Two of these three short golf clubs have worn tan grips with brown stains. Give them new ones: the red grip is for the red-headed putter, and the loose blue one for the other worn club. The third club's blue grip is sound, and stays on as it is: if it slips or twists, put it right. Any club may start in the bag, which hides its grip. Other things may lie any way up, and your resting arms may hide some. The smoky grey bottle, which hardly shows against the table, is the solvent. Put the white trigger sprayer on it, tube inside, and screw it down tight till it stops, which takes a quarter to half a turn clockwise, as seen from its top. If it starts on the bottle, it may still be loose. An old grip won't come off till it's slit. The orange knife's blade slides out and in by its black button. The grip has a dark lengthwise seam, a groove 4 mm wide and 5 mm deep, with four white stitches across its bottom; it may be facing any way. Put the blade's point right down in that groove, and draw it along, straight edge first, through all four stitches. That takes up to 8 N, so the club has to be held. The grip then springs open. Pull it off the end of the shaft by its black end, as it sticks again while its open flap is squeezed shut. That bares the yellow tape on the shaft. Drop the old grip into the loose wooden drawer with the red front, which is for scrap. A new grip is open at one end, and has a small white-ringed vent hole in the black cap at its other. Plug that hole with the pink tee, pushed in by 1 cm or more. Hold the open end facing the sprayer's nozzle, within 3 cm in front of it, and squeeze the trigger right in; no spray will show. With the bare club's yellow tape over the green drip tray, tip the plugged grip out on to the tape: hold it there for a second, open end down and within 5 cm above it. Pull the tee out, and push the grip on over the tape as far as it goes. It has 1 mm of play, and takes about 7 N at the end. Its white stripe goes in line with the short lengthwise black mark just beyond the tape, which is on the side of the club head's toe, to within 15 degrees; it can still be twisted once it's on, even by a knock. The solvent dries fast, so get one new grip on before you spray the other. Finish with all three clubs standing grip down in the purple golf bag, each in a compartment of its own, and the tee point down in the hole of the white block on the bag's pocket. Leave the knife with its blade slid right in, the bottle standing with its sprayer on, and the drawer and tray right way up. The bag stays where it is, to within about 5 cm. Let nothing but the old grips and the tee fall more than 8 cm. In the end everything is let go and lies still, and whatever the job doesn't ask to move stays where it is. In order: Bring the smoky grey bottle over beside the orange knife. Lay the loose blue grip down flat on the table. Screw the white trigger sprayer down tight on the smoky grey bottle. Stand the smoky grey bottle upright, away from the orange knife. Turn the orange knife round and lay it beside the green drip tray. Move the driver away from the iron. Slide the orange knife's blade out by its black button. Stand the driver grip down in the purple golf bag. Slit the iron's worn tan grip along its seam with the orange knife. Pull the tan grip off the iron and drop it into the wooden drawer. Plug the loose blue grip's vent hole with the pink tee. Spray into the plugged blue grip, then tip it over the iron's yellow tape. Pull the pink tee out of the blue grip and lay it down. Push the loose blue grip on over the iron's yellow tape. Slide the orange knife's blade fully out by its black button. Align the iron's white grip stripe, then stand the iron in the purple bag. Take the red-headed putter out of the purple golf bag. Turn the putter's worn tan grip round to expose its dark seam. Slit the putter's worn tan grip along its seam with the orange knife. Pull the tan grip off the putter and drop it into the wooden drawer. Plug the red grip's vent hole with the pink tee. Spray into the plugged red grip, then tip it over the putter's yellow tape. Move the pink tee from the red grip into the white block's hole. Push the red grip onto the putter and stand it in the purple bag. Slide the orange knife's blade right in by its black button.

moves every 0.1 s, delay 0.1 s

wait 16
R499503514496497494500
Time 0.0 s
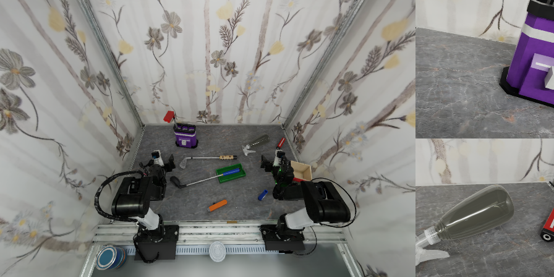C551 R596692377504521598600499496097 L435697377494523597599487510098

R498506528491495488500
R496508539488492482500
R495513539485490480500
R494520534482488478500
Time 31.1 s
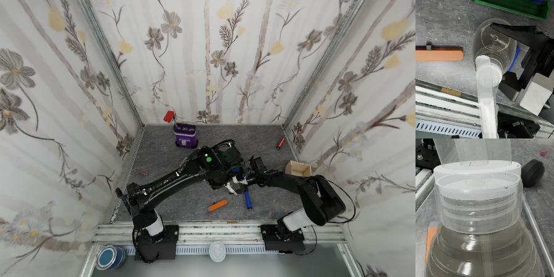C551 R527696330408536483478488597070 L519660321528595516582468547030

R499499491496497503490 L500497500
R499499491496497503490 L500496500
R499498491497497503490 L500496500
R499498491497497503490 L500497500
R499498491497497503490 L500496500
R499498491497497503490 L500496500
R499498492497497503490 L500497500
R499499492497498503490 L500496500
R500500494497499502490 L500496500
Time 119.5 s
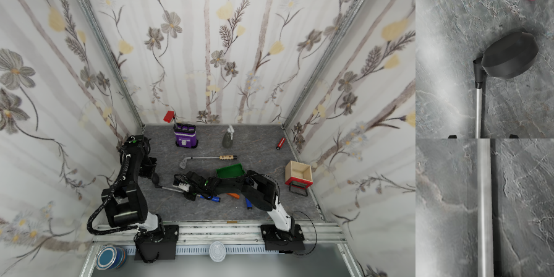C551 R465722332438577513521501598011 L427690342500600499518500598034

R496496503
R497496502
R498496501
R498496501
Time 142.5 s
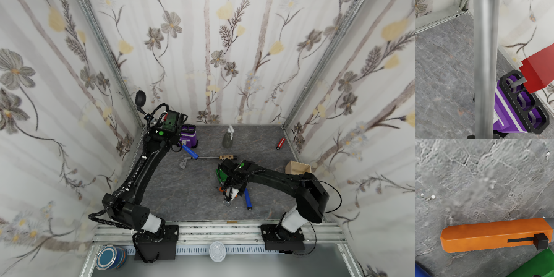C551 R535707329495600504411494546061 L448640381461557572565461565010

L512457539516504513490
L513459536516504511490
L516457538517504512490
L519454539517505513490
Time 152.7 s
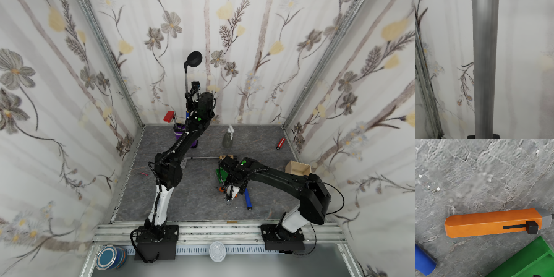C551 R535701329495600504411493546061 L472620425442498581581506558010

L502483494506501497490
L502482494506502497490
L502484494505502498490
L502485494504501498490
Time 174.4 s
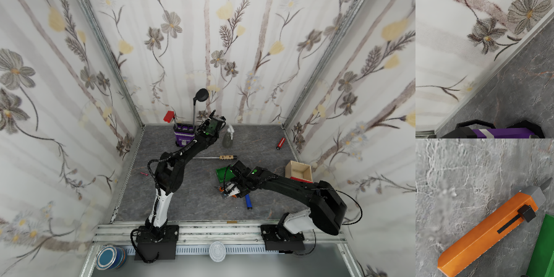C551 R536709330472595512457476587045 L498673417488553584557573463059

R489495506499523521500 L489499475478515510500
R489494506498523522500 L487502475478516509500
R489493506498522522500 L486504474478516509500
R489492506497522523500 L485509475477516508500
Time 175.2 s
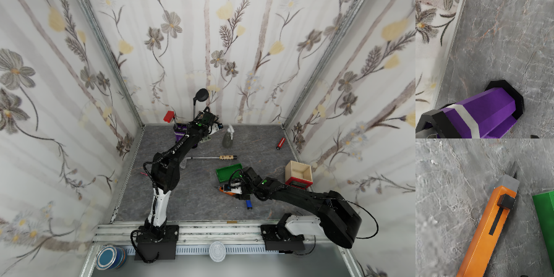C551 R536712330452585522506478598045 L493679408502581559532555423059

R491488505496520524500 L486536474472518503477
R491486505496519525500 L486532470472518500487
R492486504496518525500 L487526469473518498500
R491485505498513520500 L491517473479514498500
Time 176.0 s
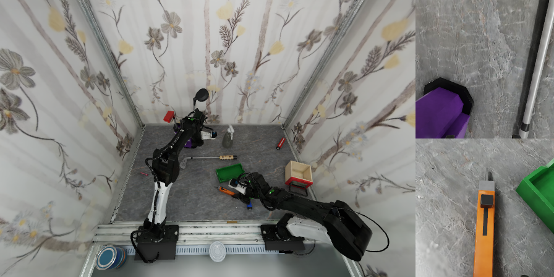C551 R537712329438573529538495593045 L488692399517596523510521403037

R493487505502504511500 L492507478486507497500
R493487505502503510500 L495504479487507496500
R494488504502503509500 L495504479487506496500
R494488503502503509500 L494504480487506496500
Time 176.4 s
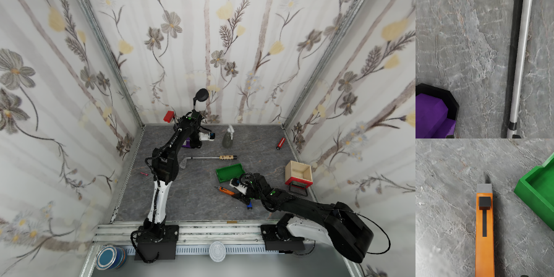C551 R537711329436571530541499591045 L487694397522596515505514401037

R494488503503502509500 L493504480487505496500
R494489503503502508500 L494504481487505496500
R494489504503501507500 L494503482489504497500
R494489504503501507500 L496502484491503498500
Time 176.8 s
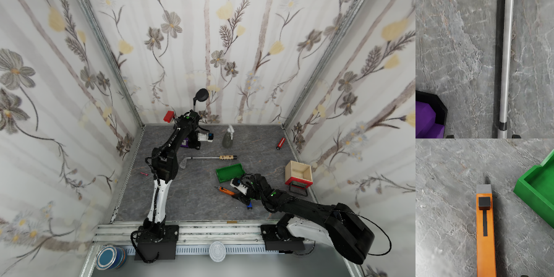C551 R537711329435570530543501590045 L486695395526596508502507400037

R494489504504501506500 L496501485492502499500
R494489504504501506500 L496501487493502500500
R494489504504500506500 L496501487493501500500
R495489504504500506500 L496501488494501500500
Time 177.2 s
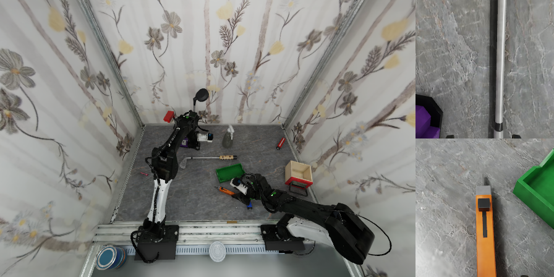C551 R537711329435569531544501590045 L486695394527596506501506400037

R495490504504500506500 L496501489494501500500
R495490504504500506500 L496501489494501500500
R495490504504500505500 L496501489494501500500
R494490504504500505500 L496501489494501500500
R494490504504500505500 L496501489494501500500
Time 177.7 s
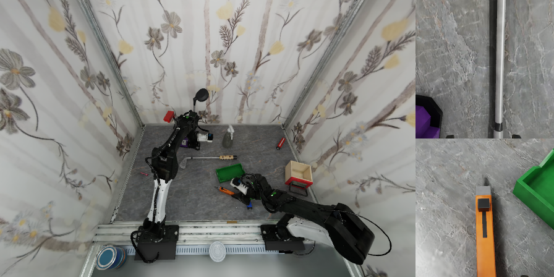C551 R537711329435569531544502590045 L486695394527596506500506400037

R494489504504500505500 L496501490495500500500
R494489504504500505500 L497501492496500500500
R495490504504500505500 L498500495
R495489504504500505500 L499500496
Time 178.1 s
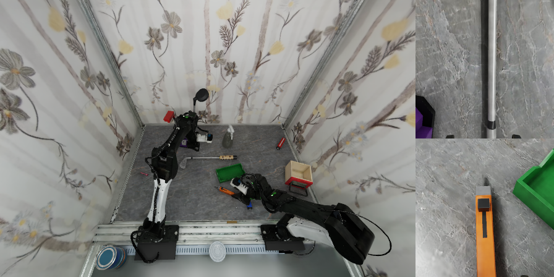C551 R537711329435569531544502590045 L486695392527596502500502400037

R494490504504500505500 L499500497
R494490504504500505500 L499500497
R494490504504500505500 L499501498
R495490504504500505500 L499501498
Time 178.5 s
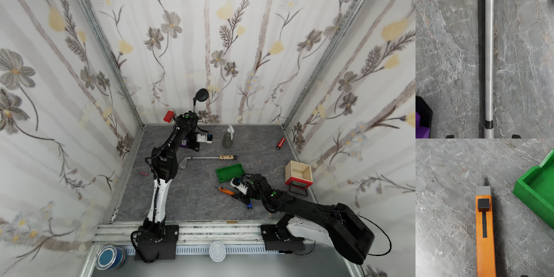C551 R537711329435569531544502590045 L486695391527596502500502400037

R495490504504500505500 L499501498
R495491503504500505500 L499501498
R496492502503500504500 L499501498
R496492502503500504500 L499501498
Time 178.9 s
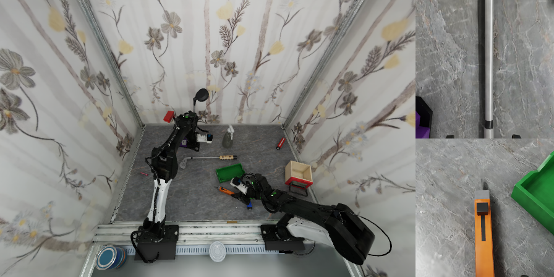C551 R536710329434568532544501590045 L486695391527596502500502400037

R496492502503500504500
R496493502503500504500
R496493502503500504500
R496493502502500504500
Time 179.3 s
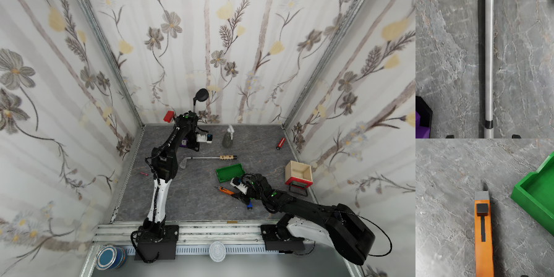C551 R536710329434568532544501590045 L485695391527596502500502400037

R496493502502500503500
R497493502502500503500
R496493502502500503500
R497493502503500503500
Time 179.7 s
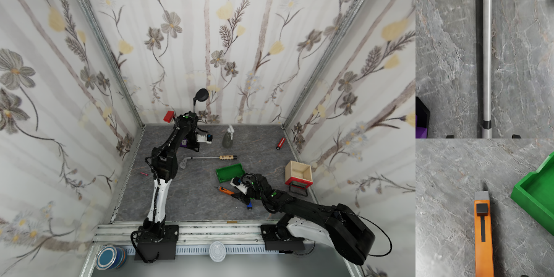C551 R536710329433568532544501590045 L485696391527596501500501400037

R496493502502500503500
R497493503502500503500 L502513500500498500500
R497493503502500503500 L504528500500497500500
R496493502502500503500 L505527501501496500500
R485503506503499503500 L511521509506497499500
R476511510503498504500 L515516515509498498500
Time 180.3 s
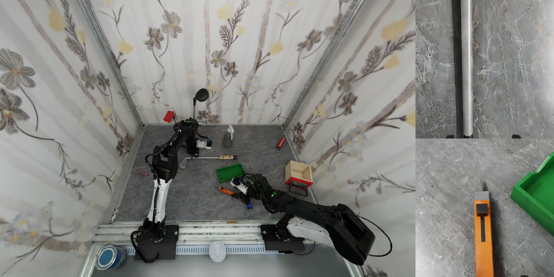C551 R536710330433567532544501590045 L484708388525597494502493400037

R474512512503499504500 L514513514509498498500
R474506516505500505500 L516514512508499499500
R473495520509501507500 L516513512507499499500
R473495521508502507500 L515513511506499499500
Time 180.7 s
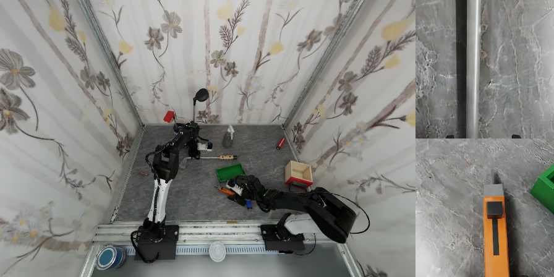C551 R531719330434570527541504591045 L487714389526596497503496400037

R476494520508502506500 L512514510505499500500
R480491518507502506500 L510514507504499500500
R483491516507502506500 L509514506
R485493513505502505500 L508515505
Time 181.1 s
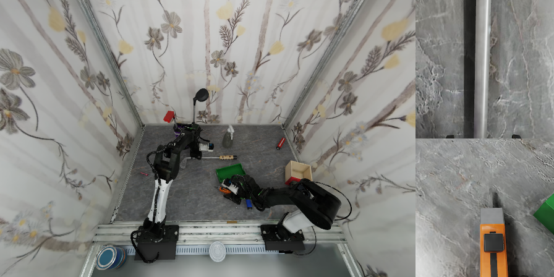C551 R526721333433568529542502591045 L488717390527596500503499400037

R486495512505502504500 L508514505
R486496511504502504500 L508515504
R488498510504501503500 L508516503
R490499508503501502500 L508515503
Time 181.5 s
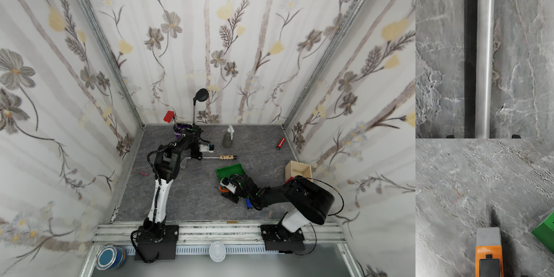C551 R523721335432566531542501591045 L489720390528596501503500400037

R493499506502501502500 L507512504
R495499504 L506509504
R496499503 L505507503
R497499503 L505506503
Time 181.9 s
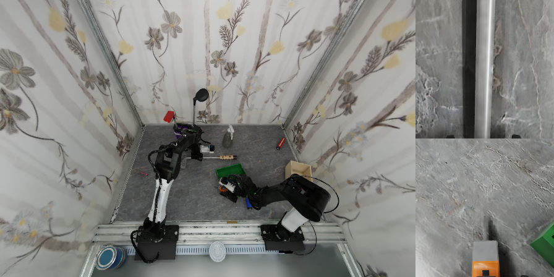C551 R522721336431565531542501591045 L490721390528596501503500400037

R497499502 L505506503
R497499502 L505506502
R497499502 L505506502
R497499502 L505506502
R497499502 L505506502
R498499502 L505506502
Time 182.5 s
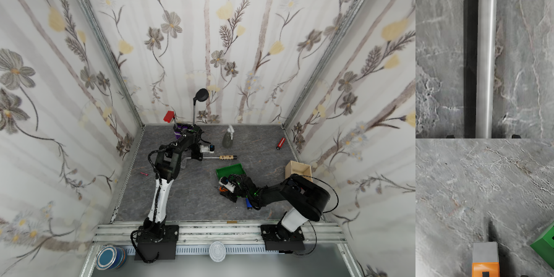C551 R522721336431565531542501591045 L490721391528596501503500400037

R498499502 L504506502
R498499502 L501505502
R498499502 L499502502
R498499502 L498500502
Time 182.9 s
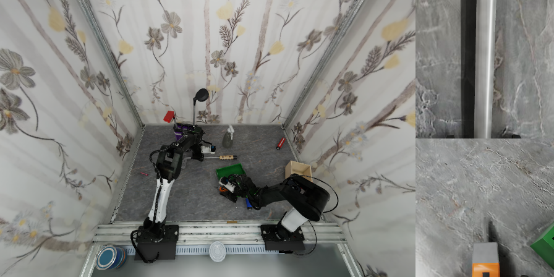C551 R522721336431565532542501591045 L491723391527596501503500400037

R498499502 L498500502
R499499502 L498500502
L498500502
L498500502
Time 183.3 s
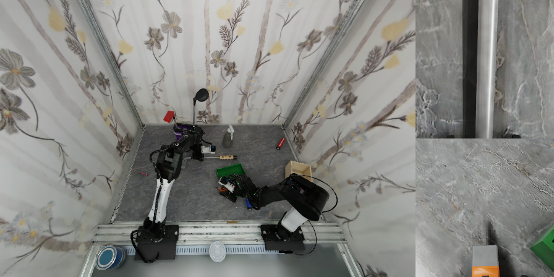C551 R522721336431565532542501591045 L491723391527596502503501400037

L498500502
L498500502
L498500501
hold
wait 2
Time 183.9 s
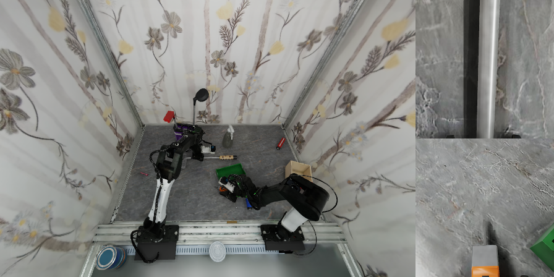C551 R522721336431565532543501590045 L491723391527596502503501400037

R499499501501501500460
R499499501501500500460
R500500500500500500477
R500500499500500500484
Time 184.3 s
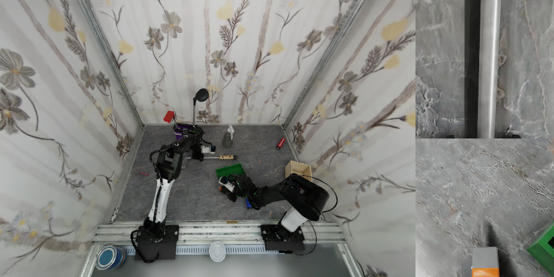C551 R521721337431564533543500590017 L491723391527596502504501400037

R500500498500500500484
R500500499500500500484
L500499500500500500463
L501499500500500500463
L500499501500500500486
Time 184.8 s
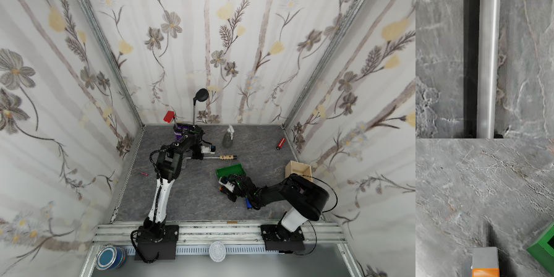C551 R522721337431564533544500590017 L491723391527596502504501400011

L500499501500500500490
L500499501500500500490
L501499501500500500490
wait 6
R499485498500499499490 L501499501
R499470499501498497490 L501499500
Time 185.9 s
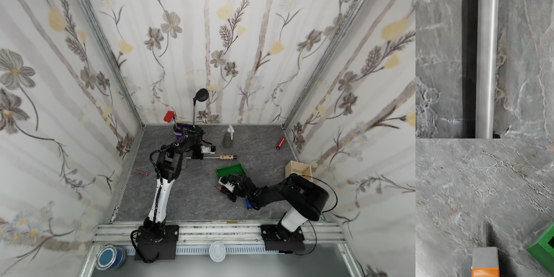C551 R522721336431565533543500590017 L491723391527596502504501400011

R498466499501498497490 L501499499
R497468500503496494490 L502485497499500499490
R500482495502493489490 L504470494498499498490
R503491491501492486490 L504461492498499498490
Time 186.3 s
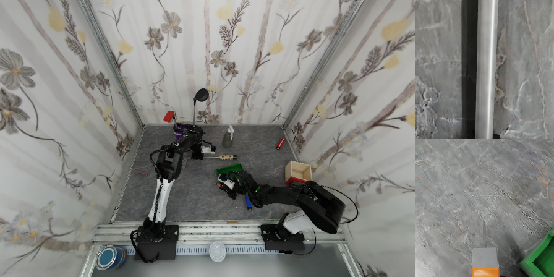C551 R519710336432565532541497591017 L491722390526597500504499400011

R505489489503490484490 L510459481496496494490
R505485488505488482490 L515460469493494491490
R505487491505490485490 L516462469494495490490
R507486490506489484490 L519461464492494487490
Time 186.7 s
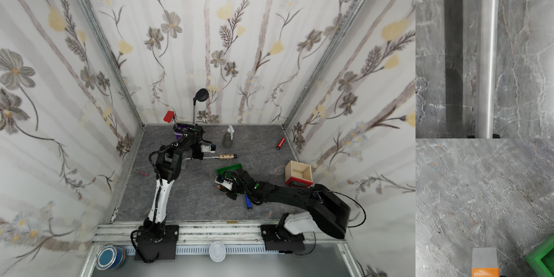C551 R518706333438574528530490595017 L492717385527596495509492401011

R511487487506488483490 L520463461491492485490
R510488489505490486490 L516469466492493487490
R509485490505489485490 L514470464490493486490
R511486489505488483490 L514471463489492485490
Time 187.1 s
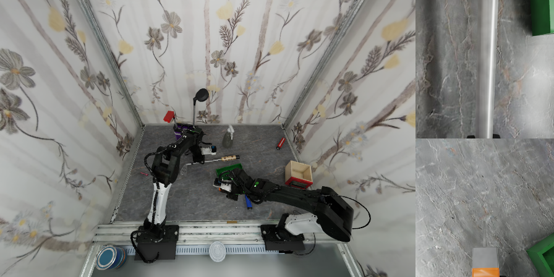C551 R520704329446581525519483597017 L494713375534593488516481403011

R511485486505485480490 L510474456486491484490
R513486485505484479490 L508474455485490483490
R516489485504484478490 L506475457485489483490
R519493486504483476490 L505476459486489483490
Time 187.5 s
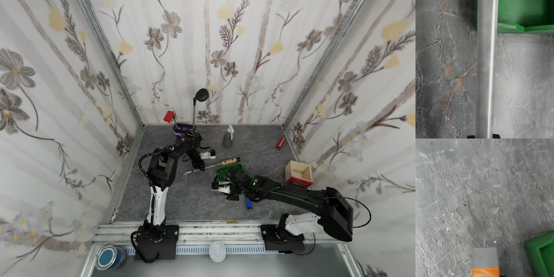C551 R520699325456587522502476597017 L494712360542587475523463410011

R519497486503483475490 L503476461486488483490
R519499487503483474490 L503476462486487483490
R519498487502483474490 L504475463485487482490
R519497489502482474490 L505475463485487482490
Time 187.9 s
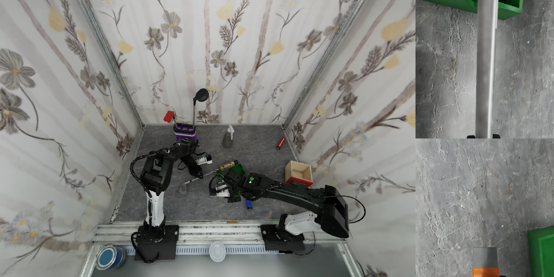C551 R522697321472594519481475595017 L492711347552578466530446421011

R519496490502482475490 L505475463485487482490
R520496490502482475490 L505474463485487483490
R519496491502485479490 L507474463484488484490
R518496493501488482490 L508474463484489485490
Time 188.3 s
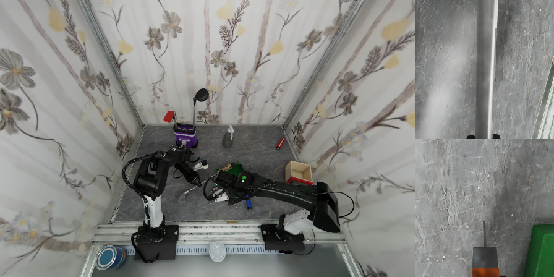C551 R524696318487598518461478590017 L491710335562567460534431436011

R517496496501491485490 L509475462483490486490
R515496497500492487490 L509476460482491488490
R513497497500493489490 L510476459480493490490
R511497497500494490490 L510476457479495491490
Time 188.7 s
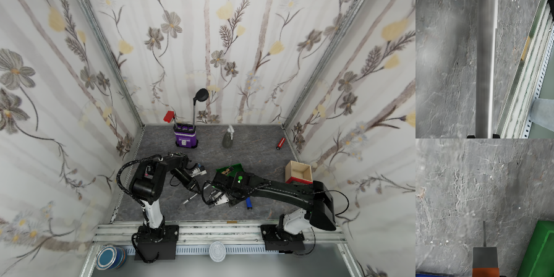C551 R525695317495598519454481587017 L491708324568557455535420452011

R510497497500495492490 L510475455477496494490
R509496498500495493490 L510475452476497495490
R510497499499496493490 L509473453475497497490
R509497499499496494490 L507473454475497498490
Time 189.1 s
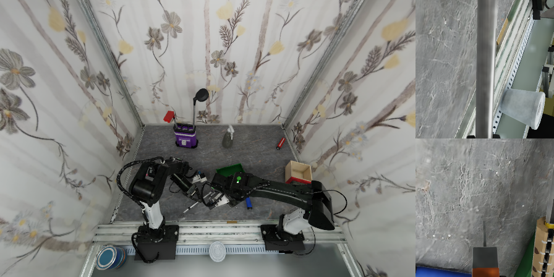C551 R526695317497598519451482585017 L492707311568548444536412469011

R508497499499497494490 L505475468481497497490
R508498499499498495490 L504475471482496498490
R508498499499498495490 L504475473482496498490
R508498499499498495490 L503476470482496499490
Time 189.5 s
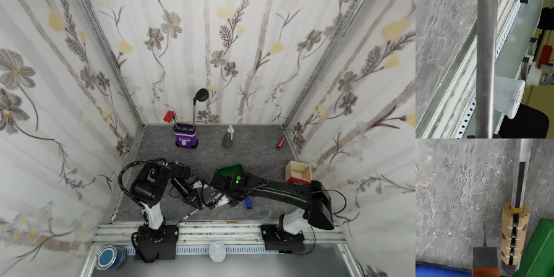C551 R526695317498598519450483585017 L493704303566540437538409483011

R508498499499498495490 L503480472483497500490
R508498499499498495490 L503483477485496500490
R508497499500498495490 L503485481487496499490
R507497499500498496490 L503488486489495498490
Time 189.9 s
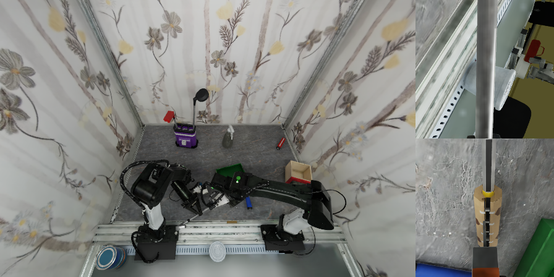C551 R527695317499598519450483585017 L493703296565536432541409492011

R507498499500498496490 L503491489491496498490
R506499499499498497490 L502495491492496498490
R506499499499498497490 L502498492493496498490
R505499499499499497490 L501499492493497499490
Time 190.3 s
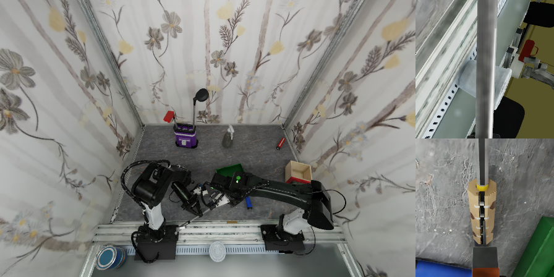C551 R527695317499598519449483584017 L493703296566533433540409495011

R505499499499499497490 L500497492494498499490
R505499499499499497490 L500495492494498500490
R505499499499499497490 L499494491493498501490
R505498499 L499494491493498501490
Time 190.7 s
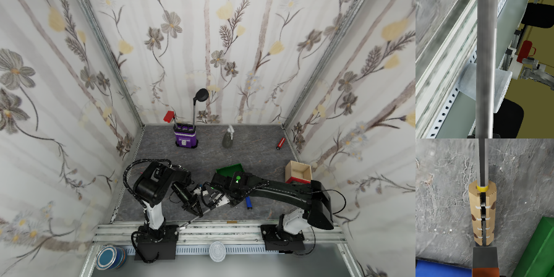C551 R527695317500598519449483584017 L494704296567532433539408495011

R505498499 L499494491493498501490
R504499499 L499494491493498501490
R504500499 L499494491493498501490
R504499499 L499494491493498501490
